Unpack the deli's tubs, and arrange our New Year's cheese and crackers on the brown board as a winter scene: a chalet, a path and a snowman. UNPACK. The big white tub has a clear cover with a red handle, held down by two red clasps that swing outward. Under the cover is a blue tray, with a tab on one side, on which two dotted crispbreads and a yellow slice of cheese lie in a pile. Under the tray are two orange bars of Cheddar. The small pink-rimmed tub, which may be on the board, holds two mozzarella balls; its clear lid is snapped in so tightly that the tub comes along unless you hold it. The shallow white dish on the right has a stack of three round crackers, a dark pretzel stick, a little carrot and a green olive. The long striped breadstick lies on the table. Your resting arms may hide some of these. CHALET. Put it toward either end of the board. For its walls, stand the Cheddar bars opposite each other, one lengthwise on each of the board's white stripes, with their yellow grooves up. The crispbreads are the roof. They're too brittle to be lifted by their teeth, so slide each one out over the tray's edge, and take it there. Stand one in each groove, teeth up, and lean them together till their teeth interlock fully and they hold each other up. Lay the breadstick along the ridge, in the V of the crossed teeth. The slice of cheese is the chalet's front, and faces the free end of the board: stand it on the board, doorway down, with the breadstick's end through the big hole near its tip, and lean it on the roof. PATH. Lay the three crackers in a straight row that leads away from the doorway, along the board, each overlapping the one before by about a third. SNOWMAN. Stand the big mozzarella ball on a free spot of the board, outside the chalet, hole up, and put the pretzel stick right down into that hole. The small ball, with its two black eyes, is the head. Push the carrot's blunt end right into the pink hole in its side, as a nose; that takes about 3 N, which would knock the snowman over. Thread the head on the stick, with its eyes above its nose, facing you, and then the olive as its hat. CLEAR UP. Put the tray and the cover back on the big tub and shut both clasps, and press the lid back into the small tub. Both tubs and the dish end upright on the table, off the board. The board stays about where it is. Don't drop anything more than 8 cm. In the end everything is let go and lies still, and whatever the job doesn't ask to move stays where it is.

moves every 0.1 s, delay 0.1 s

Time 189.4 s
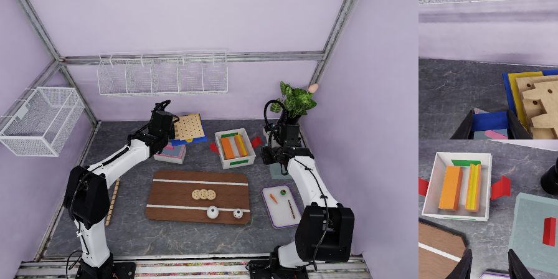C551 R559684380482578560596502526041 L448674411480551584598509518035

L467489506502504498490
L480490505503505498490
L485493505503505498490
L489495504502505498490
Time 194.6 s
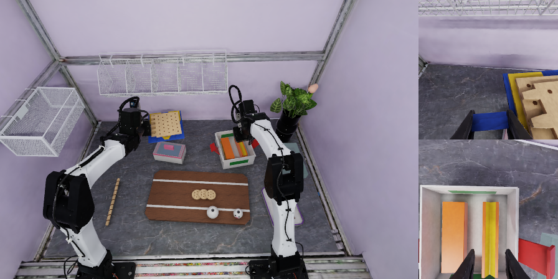C551 R538696411494590544597496522035 L425672414484549585599506515035

R502510502
R502508503
R502505502
R502503502
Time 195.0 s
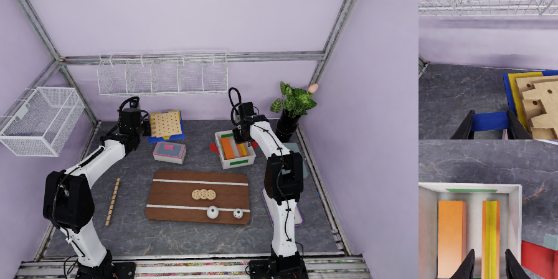C551 R538698411494590544597496522035 L425672414484549585599506515035

R502503501
R503503501
R503503501
R502503500
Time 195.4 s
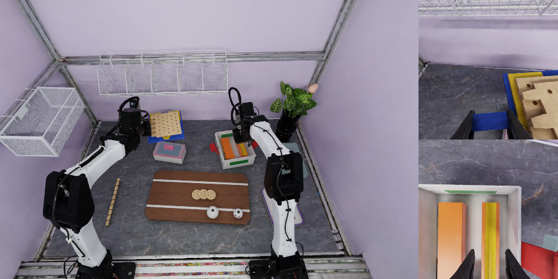C551 R538698411494589544598496521035 L425672414484549585599506515035

R502503500
R501503500
hold
hold
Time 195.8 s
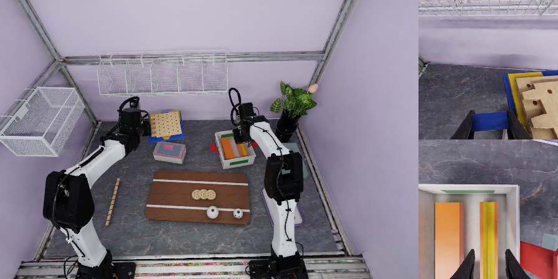C551 R539699411496589544598495520035 L425672414484549585599506515035

hold
R501511500
R501518501
R502521500
R502518502
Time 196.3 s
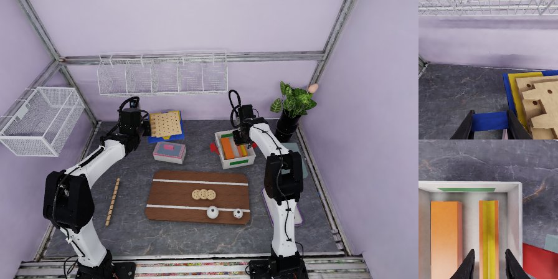C551 R539703411496590544598495520035 L425672414484549585599506515035

R501513503
R501511504
R501508503
R501508503
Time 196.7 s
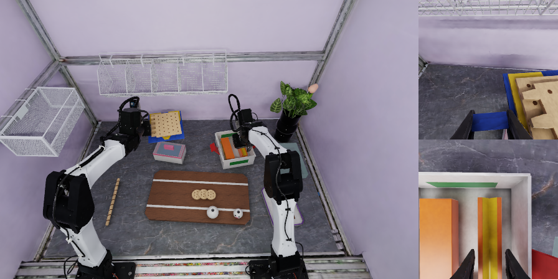C551 R539707411496590544598495520035 L425672414484549585599506515035

R501508502
R501509501
R502510501
R502509501
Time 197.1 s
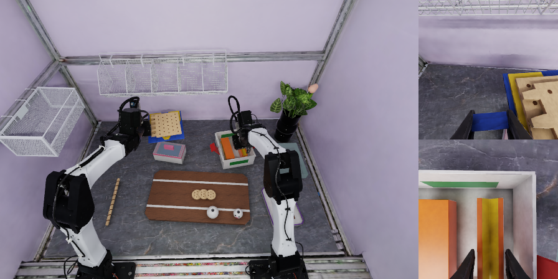C551 R539709411496590544598495520035 L425672414484550585599506515035

R501506501
R501503501
R502501500
R502501500
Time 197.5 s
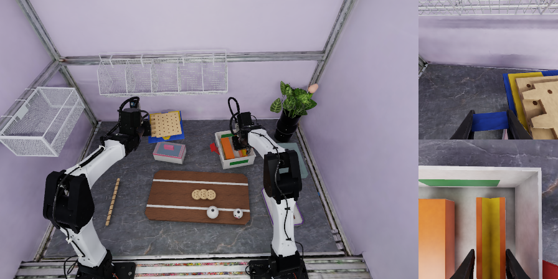C551 R539711411496589544598495520035 L425672414484550585599506515035

R502501500
R502501499
R502501499
hold
hold
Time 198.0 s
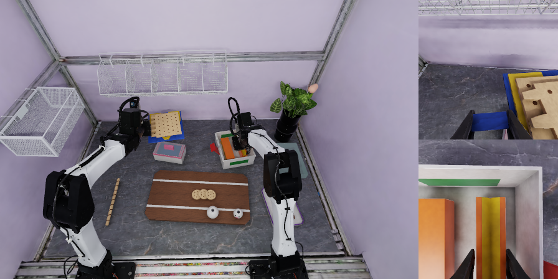C551 R539712411496590544598495520035 L425672414484550585599506515035

hold
hold
R500499500500500500465
R500499500500500500465
R500499500500500500472
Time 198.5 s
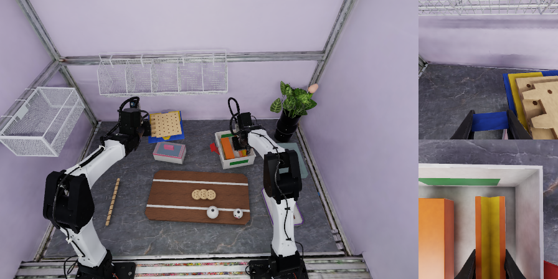C551 R539712411496590544598494520029 L425672414484550585599506515035

R500499500500500500472
R500499500500500500472
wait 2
R499484500
R499468499
R499448500
R499432502
R498427497503499501490
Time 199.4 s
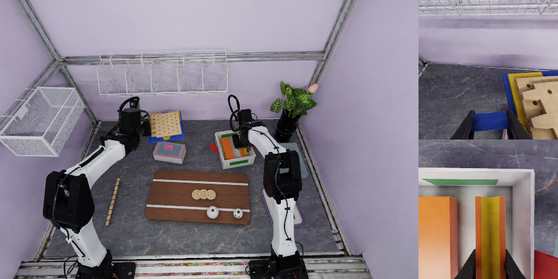C551 R539705411496591542598495520029 L425672414484550585599506515035

R497431488501497500490
R492449471498493500490
R486457461499490500490
R480462454500487500490
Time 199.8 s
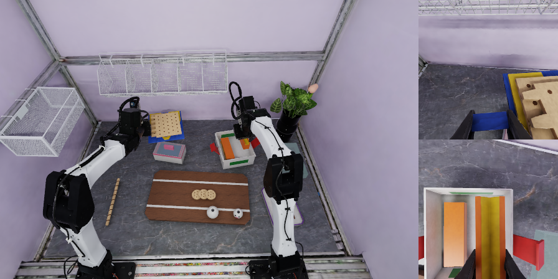C551 R539691410496591542597494522029 L425672414484550585599506515035

R474463453501485501490
R472464456503484502490
R473467459503484502490
R472472460503482502490
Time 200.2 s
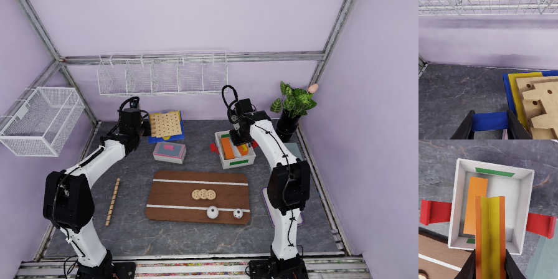C551 R532685396491592538594495535029 L425672414484550585599506515035

R470474462503481502490
R472477467503482502490
R469479468503481503490
R467480468503479503490
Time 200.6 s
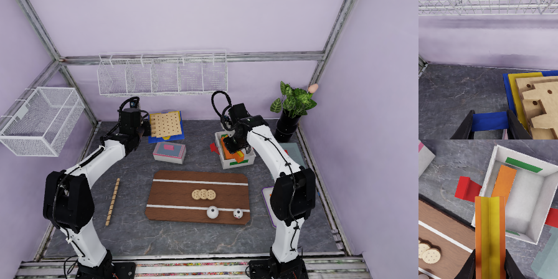C551 R524683385485593535586496550029 L425672414484550585599506515035

R472482473503482503490
R468483473503481503490
R466484473503479504490
R471485477502483504490
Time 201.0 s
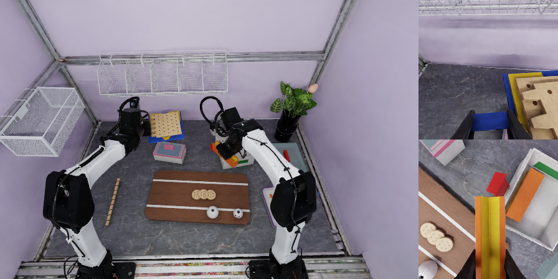C551 R515682377479593530576497565029 L425672414484550585599506515035

R467486477502481504490
R465488477502480504490
R470488481503482504490
R465492481502481504490
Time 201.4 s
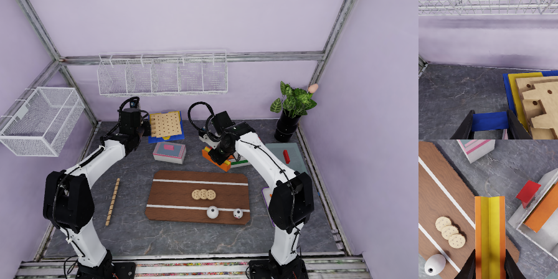C551 R506683371473593525564498577029 L425672414484550585599506515035

R462497483501480504490
R465498486501482504490
R460503488501482505490
R457503492502482505490
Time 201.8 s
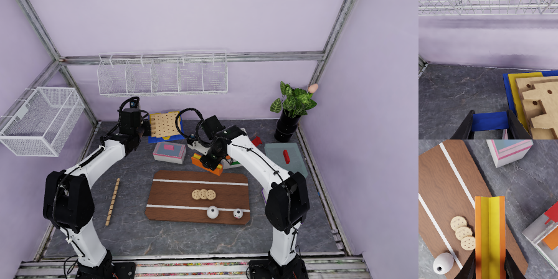C551 R496685366469593519549499587029 L425672414484550585599506515035

R456500495503482506490
R452501498503482507490
R451501500503483507490
R450503501503483507490
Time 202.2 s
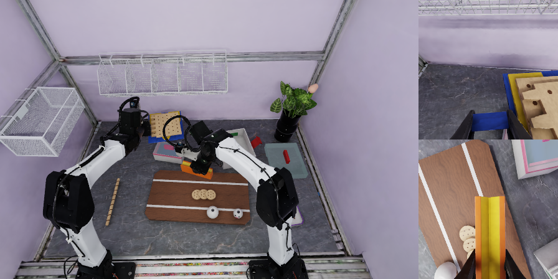C551 R485690363466593512535501594029 L425672414484550585599506515035

R448503502502483507490
R448503502502484507490
R448503503502485507490
R461499500501488506490
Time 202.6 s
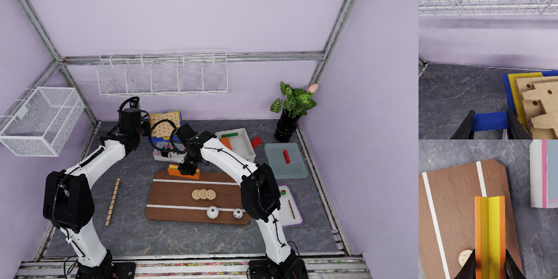C551 R471696365462592507521501598029 L425672414484550585599506515035

R463501499501489506490
R467503499500489505490
R468504499500490505490
R474508497499492504490
